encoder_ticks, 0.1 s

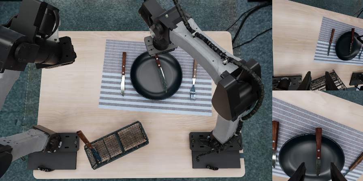R joints 35 115 97 -68 2 18, 333 -86 104, 8 2 -100, 28 -96 1, 44. L joints -24 80 94 -85 4 -33, 248 189 271, 26 -19 -95, 13 -96 23, 26. Camera 26 6 858, 20 -1 -98, 0 -100 1
2442,3358,3156,1274,2068,2254,44,1776,2959,3117,1078,2091,1668,26

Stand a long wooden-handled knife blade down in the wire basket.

2441,3358,3123,1312,2072,2251,45,1776,2959,3117,1078,2091,1668,27
